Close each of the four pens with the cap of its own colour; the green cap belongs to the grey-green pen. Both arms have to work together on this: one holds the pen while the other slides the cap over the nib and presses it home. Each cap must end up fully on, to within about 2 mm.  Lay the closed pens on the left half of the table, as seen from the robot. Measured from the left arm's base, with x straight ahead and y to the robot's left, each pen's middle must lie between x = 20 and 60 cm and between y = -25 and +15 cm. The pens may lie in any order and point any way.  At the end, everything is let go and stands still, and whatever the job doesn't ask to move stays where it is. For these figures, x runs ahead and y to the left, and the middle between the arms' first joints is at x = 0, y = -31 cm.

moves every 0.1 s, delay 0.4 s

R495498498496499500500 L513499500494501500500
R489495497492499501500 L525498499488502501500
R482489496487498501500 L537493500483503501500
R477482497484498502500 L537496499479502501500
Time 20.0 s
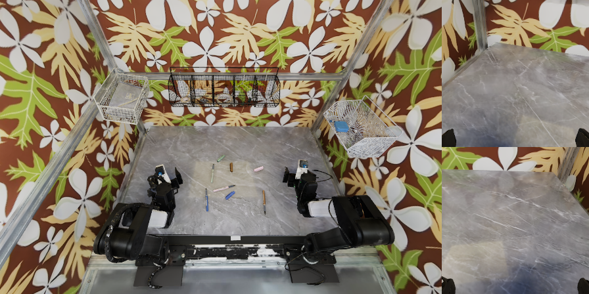C551 R598702372519535592598492483092 L434692365471517594595497530092

R483489495484499502500 L524508495477499503500
R484497489479500502500 L522517491474499504500
R483503485475500502500 L524515489473499505500
R483499487479500502500 L522507491478499504500
R483492487481499502500 L524504492479500503500
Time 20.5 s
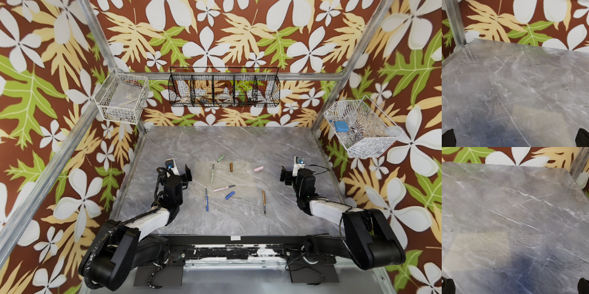C551 R590695372512544589599491490092 L450686367482529594598498520092

R483493485479499502500 L524507490477501504500
R484491487482499502500 L521506491480501504500
R481490487481498503500 L527502491480503503500
R479495484478497503500 L530503490478504502500
R481497485480497503500 L527503491481505501500
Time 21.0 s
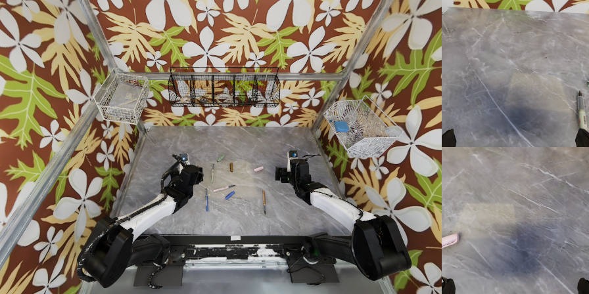C551 R582694369508566575600491497092 L463688366486553583599505514092

R478494485480497504500 L530502490480506500500
R477493482478496504500 L531503488479507500500
R479493485481497504500 L529501490481506501500
R484494485484497503500 L529500490482507500500
R490498484486498503500 L524502488482506500500
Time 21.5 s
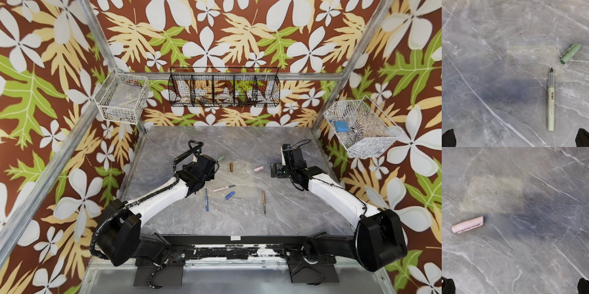C551 R574690367503580561600494503092 L477687366492570571600507504092

R491497487488498502500 L524501490483506500500
R491496490491499502500 L520501490486506500500
R493496492494499502500 L516501489488505501500
R496497493495500501500 L512501490489504501500
R498497495497501501500 L510500492491504501500
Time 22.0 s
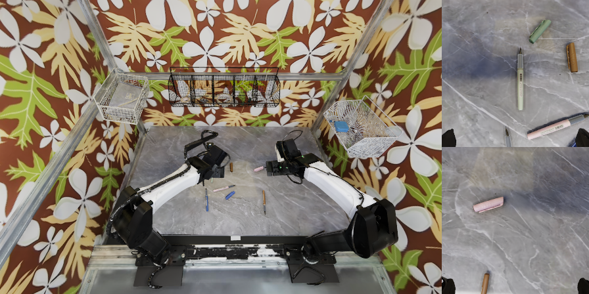C551 R568688364498589546600498508092 L490686366500583556600505493092

R498495498 L508500494492503501500
R498495498 L507500493493503501500
R498495498 L508499494494503501500
R498496499 L508499494494503501500
R498498499 L506499495495502501500
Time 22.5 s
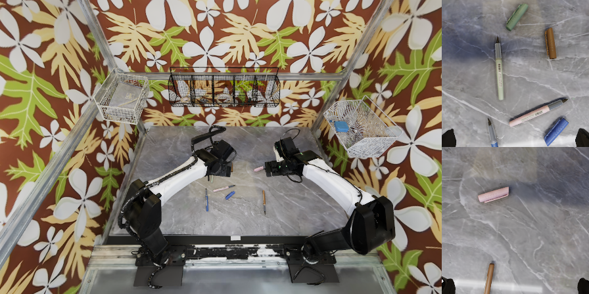C551 R567688363498591542600499509092 L496686364505588547599501487092

L503499496496502502500
L500500496497501502500
L499500497498501502500
L499499497
L499499497
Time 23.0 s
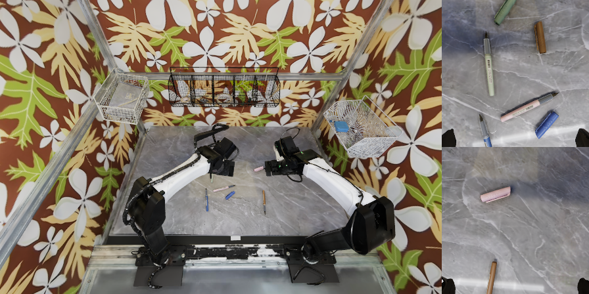C551 R566686362497591541600500508092 L499686364507590542599499485092

L500499498
hold
hold
hold
hold
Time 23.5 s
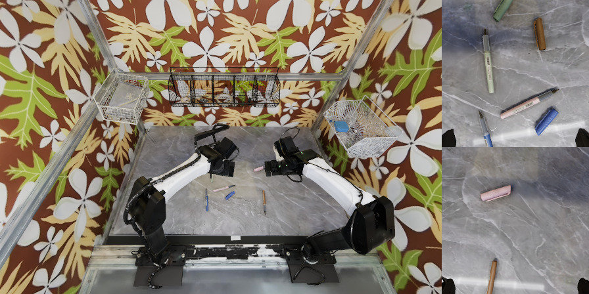C551 R566687362497591541600500508092 L499685363507591541599500485092

hold
hold
R499502503499496499460 L500503501499504502460
R499504505498492497460 L501507500498507503460
R497508508496484495463 L502513499497514504460
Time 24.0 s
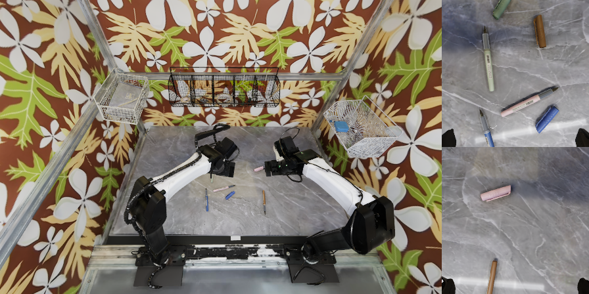C551 R566687362497591541600500508092 L499686363506591540599501484092

R496511509495478493484 L503518497495520505478
R495513509494474492492 L503522496494524505489
R497514509494472492500 L503526496493526506500
R497514508494471492500 L502528496493526505500
R497513508494470492500 L501529495493527505500
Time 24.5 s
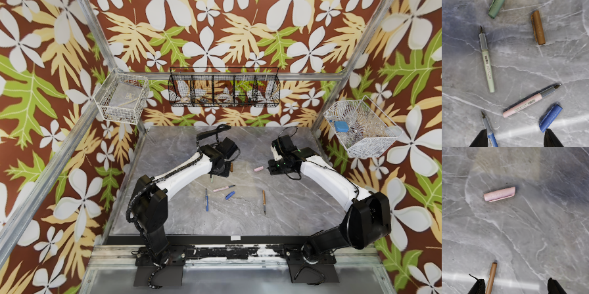C551 R564688365496592538598497519038 L500688362507592538596504473033

R496513508494470493500 L502529495493527504500
R496514507494470494500 L502528495493528503500
R497515506493470494500 L502528495494528502500
R497515506493469495500 L502528494494528502500
R497515506493469495500 L502528494494528501500
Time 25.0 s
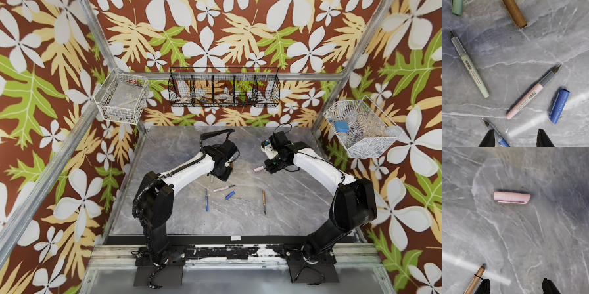C551 R562693371493595530586490550038 L503696361510596528582508443032

R497515504493469496500 L502528494494528500500
R499511499494477497500 L500521495495520500500
R500511498494479498500 L500519495495519499500
R500509497494480498500 L501517495496517499500
R500510499494481499500 L500518495496516498500
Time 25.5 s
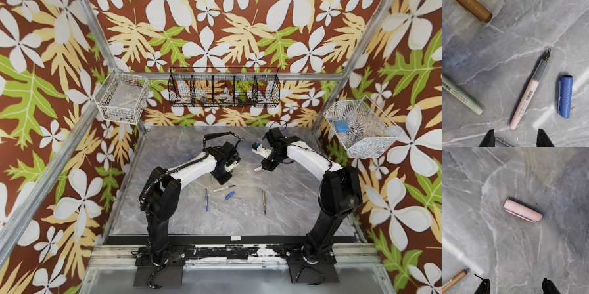C551 R559698377490597522563489577038 L504704360514597518558507419032

R501510497494485499500 L500515496496512498500
R501510495494486499500 L499512496496510498500
R501509496494486499500 L498512495496508498500
R501509497494485500500 L498511496497507498500
R501510497494485500500 L498511496497506498500
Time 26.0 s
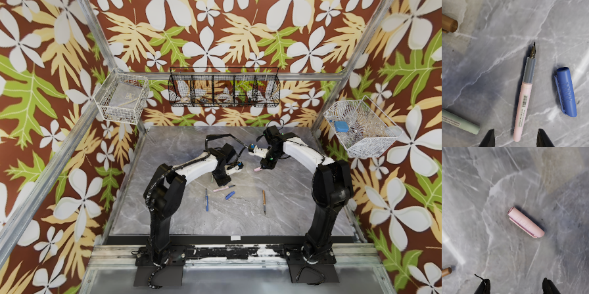C551 R557701379488598516545490589038 L505709359516598512539504408032

R502509494494488500500 L498510496497504498500
R502507492495492500500 L497510495496503499500
R503505491495495500500 L496509495496501499500
R503504491495497500500 L496508495496500499500
R503504491495497500500 L496507495496499499500
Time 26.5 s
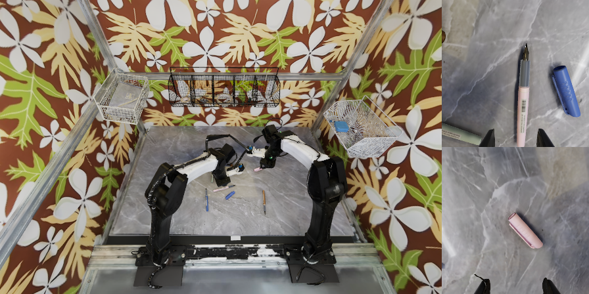C551 R556703382487598513530492595038 L506711359518598510530504405032

R503504491495498500500 L496507495496499499500
R503504492496499500500 L496507496497499499500
R502503494 L497505496
R501502496 L499503498
R501502497
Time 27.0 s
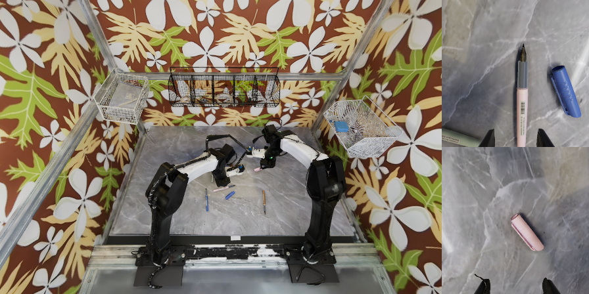C551 R556704381487599510527494596038 L506711359518598508529502404032

R501502498
R501502499
R501502499
R501502499
R500502499
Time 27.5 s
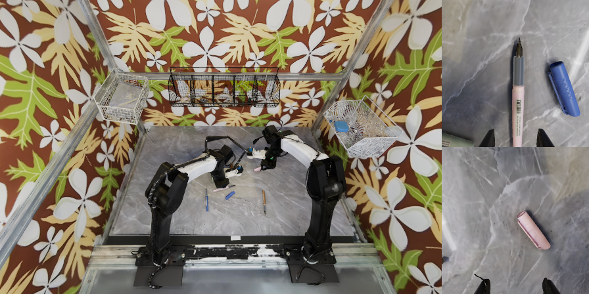C551 R557704380487599508526496596038 L505713358519598506530500404032

R500502499
R500502499
hold
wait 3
R498503503499494500500 L503509499
R497506506499488500500 L506519497500501500500
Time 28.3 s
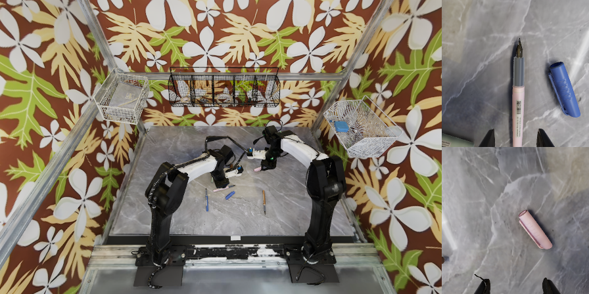C551 R557705379487599508526496596038 L505713358519598506530500404032

R495508510498480501500 L507524497
R494506514499475502500 L506525499
R493503516499472503500 L506519500
R493504514499470503500 L507513501
R492505511498469503500 L506510501
R493505509497469503500 L505510500
R494504507497471504500 L503510497499501501500
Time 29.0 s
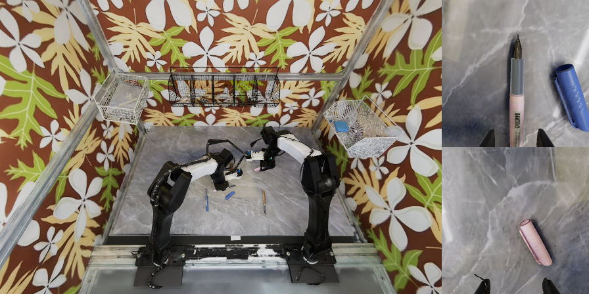C551 R555710383485599501506500600038 L505720357518598505529499404032

R495503506498473504500 L502510496
R497499500498481503500 L501510495499501502500
R499496497498488502500 L501509495498501502500
R499494496499494501500 L501508495
R499493498499496501500 L501508495
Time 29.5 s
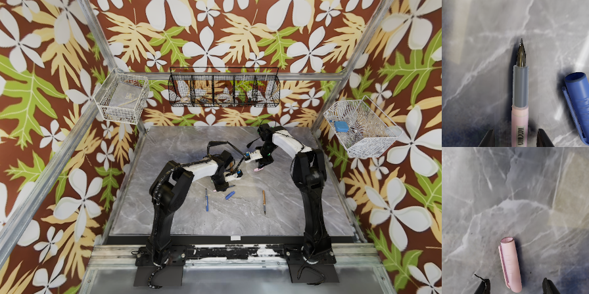C551 R552715389482598494472501596038 L505723358519598506529500404032

R499494499 L501508495498501503468
R499494499 L501509495498501503468
R499496499 L501508494498501502489
R500498499 L501506495498501502490
L503495496499501501490
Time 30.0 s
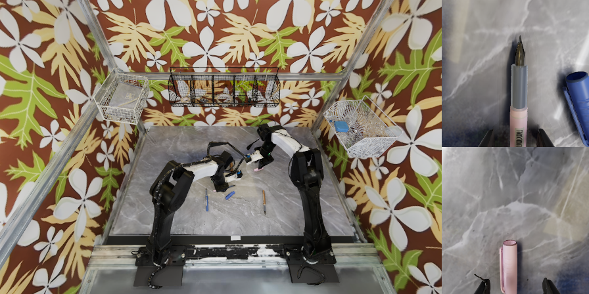C551 R552715389482598491463502593038 L505723358519598506529500404011

L505485498500501500490
L505485498
L506477498497498497490
L507472499496496494490
L508468499495495492490
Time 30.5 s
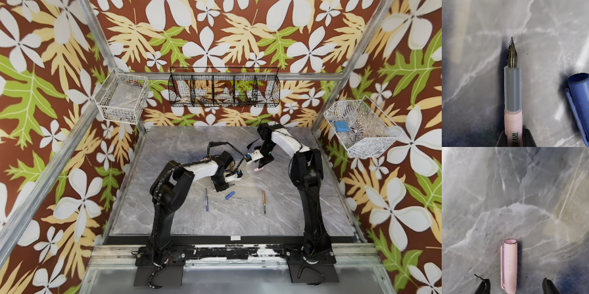C551 R552714388482598490462502592038 L505723358519598506529500404011

L507469496494494492490
L505471496494494492490
L505474495495494492490
L505476494495495492490
L506476494496495492490
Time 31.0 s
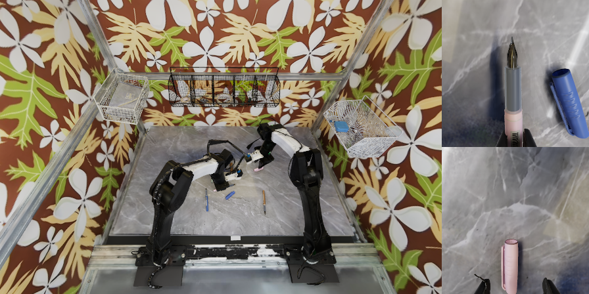C551 R552714388482598490462502592038 L505720356521598500532493405011

L505477493495495492490
L505479494496495493490
L504483495497497495490
L503485496498498497490
L503487497499498497490
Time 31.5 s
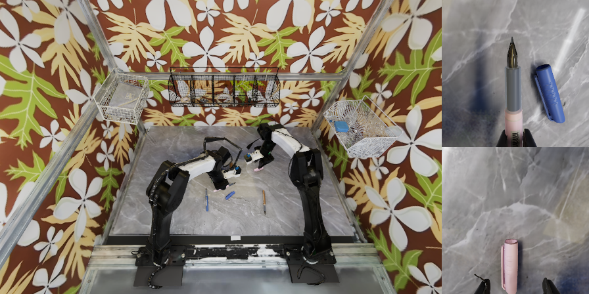C551 R552714388482598490462502592038 L506715354528596495536484408011

L503487498
L503487499
L503487499
L502488500
L502493500
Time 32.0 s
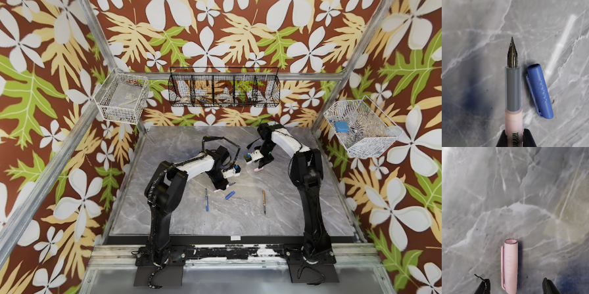C551 R552714388482598490462502592038 L506714353530595492538481410011

L501497500
hold
hold
L501499502
L501499502
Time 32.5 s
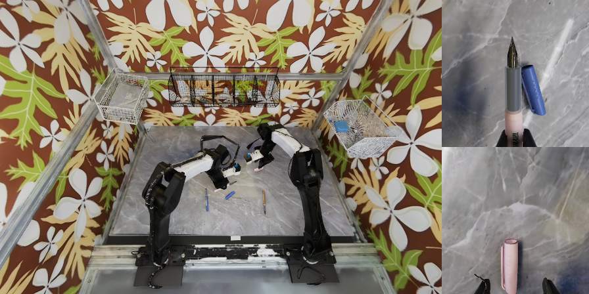C551 R552714388482598490462502592038 L506711353532594493539480410011

L501499502
L501499502
hold
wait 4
R503502498500501500500
R505504497500502500500
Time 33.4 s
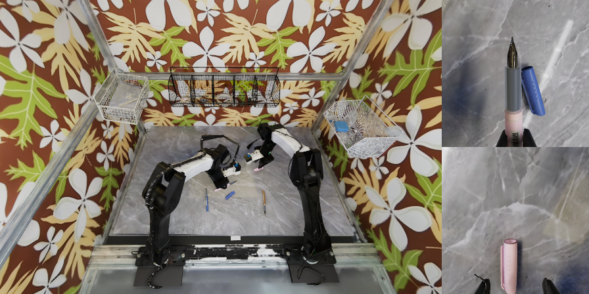C551 R552714389481598490462502592038 L507711353533594493539480410011

R506512495
R507518493500503500500
R504519495
R501516499
R499508503504501501500
R499505502503501501500
R500504500
R500506498
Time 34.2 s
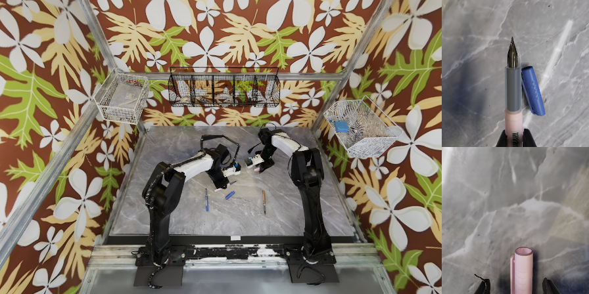C551 R554723386482598488464505593038 L507711353533594493539480410011

R500508497
R501510497500500499500
R502512496
R502513496
R502514496499500498500
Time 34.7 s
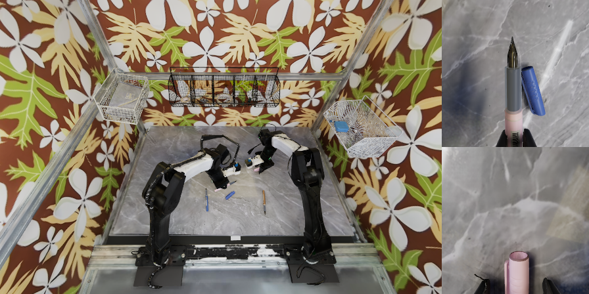C551 R554724387481598490464503593038 L507711353533594493539480410011

R502514495
R502514495499500498463
R502515495499500498463
R504514491497500497484 L499499499497499499490
R504512490496500497485 L499498498494496497490
R503501491497500497485 L499496495488493493490
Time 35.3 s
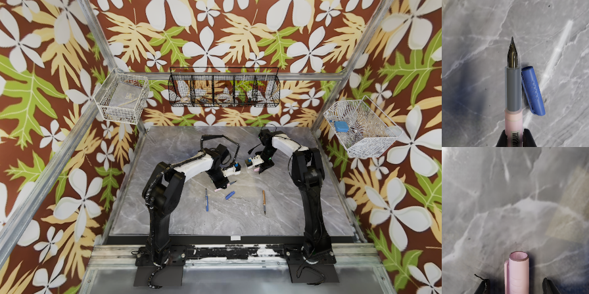C551 R553724389479598492464500593017 L507711353533594493539480410011

R502490493498500498490 L499495491483490490490
R498476491503499501490 L499494489479489488490
R495462490508498503490 L501494487477489488490
R494461491509498503490 L503497488481492491490
R483460488514497506490 L504498486481493492490
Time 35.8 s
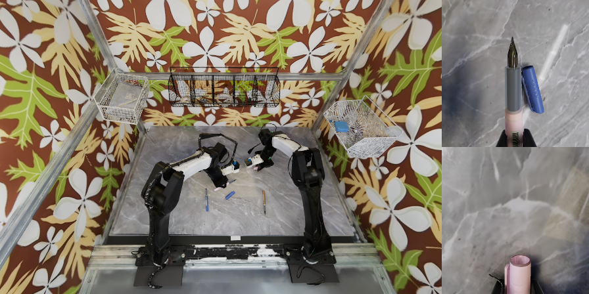C551 R553724388480598492464500593016 L505709354538592490543473414011

R473467483517496508490 L504497486481494492490
R467475476516495508490 L503497488481493492490
R460475479519495509490 L504497489480493492490
R461475487521496510490 L505497489480493492490
R465477489520498510490 L507497489481494492490
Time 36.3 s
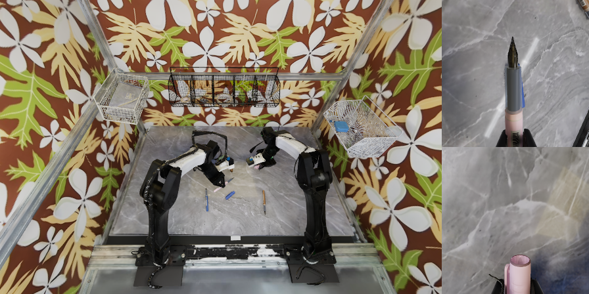C551 R552715383477597499463492592016 L505706352550584478548452427011

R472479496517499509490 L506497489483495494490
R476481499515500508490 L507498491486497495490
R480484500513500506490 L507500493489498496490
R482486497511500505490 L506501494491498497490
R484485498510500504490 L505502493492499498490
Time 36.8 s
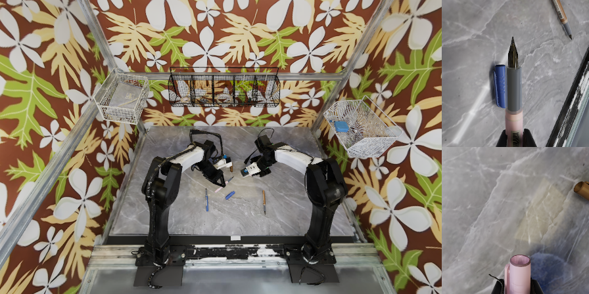C551 R540711372469594513457474586016 L505704352559574469549436440011

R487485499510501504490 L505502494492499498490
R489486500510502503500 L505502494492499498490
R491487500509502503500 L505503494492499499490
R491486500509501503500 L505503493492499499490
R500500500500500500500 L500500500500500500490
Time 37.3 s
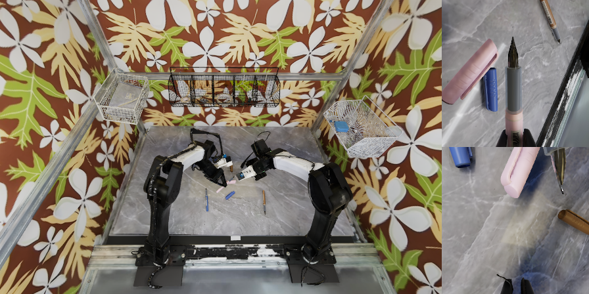C551 R534709370464591519457466583000 L507703352562571466548432444011

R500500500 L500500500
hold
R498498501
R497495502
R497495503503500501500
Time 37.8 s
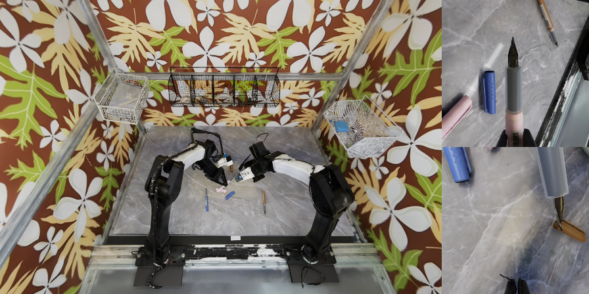C551 R532710369464591520457464583000 L508703352562570466548431446011

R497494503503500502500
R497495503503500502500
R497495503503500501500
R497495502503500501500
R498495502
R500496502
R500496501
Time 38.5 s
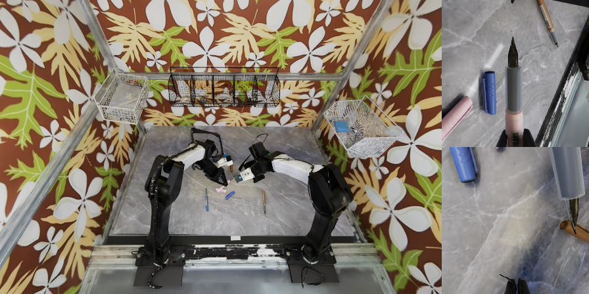C551 R532710368464591519457465583000 L508703352562570466548431446011

R501497500
R501497500
R501498499
hold
R502502499
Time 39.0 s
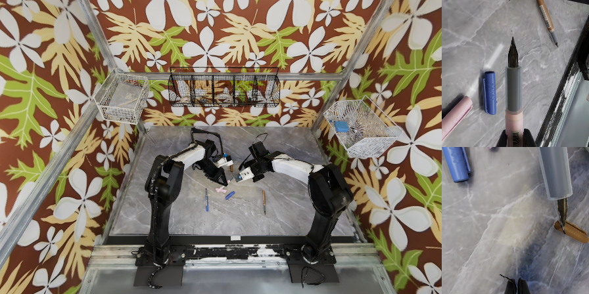C551 R532710369463591521457464583000 L508703352562570466548431445011

R501503499
R501502499
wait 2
R492502496496505500537 L485500499
R484503492492510500537 L470500499
R484503493492509500524 L469500499
R483503494491511499500 L463499497
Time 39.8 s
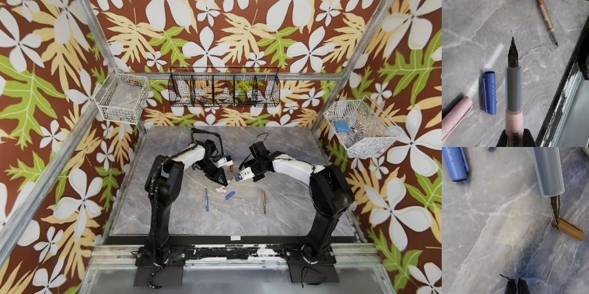C551 R532709369463590522457463582000 L508703352562570466548431445011

R484507496490514498500 L462497495
R482509494489516498500 L457497493
R485509494490513498500 L464497494
R486508494490513498500 L464498492
R485507495490515497500 L463498491499503500490
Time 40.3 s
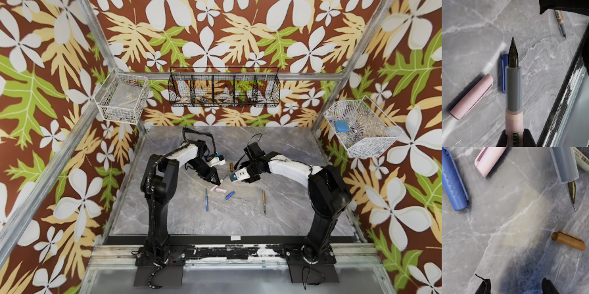C551 R526708367465591520467468589037 L497704353563570467548431446011

R482508495489516497500 L458498490498503500490
R485508494491513497500 L464497491
R483509491489516497500 L464498490498502500490
R482509491488518496500 L467498490497503500490
R481509492489517497500 L471499490497503500490
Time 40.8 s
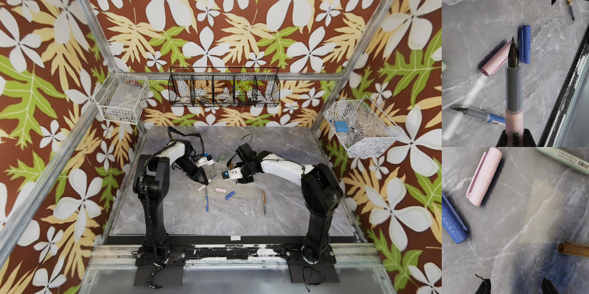C551 R519709364469594517481477595037 L481704354563571468549432445011

R481510491489517496500 L481499491497502500490
R485510490489517495500 L492500492497502500490
R485509492490516495500 L499500493496502500490
R489509493491514496500 L500500493496501500490
R492509493492512496500 L500500493496501500490
